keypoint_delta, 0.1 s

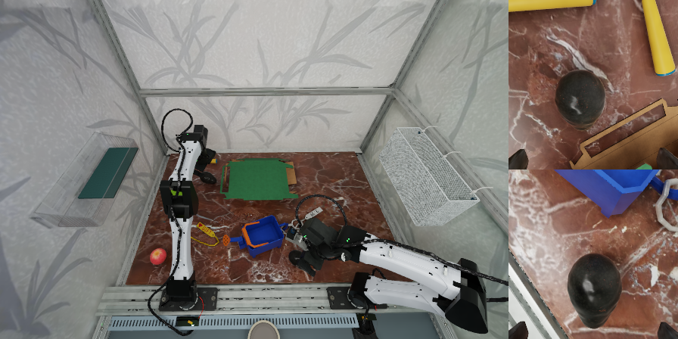R 178 782 256, -30 94 17, 51 1 86, 94. L -242 759 658, -7 96 27, 39 -22 89, 94. Camera 882, 0 76 65, 100 1 0

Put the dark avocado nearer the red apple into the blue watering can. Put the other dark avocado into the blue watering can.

R503503498508505498508502498 L496517499498505493502498490
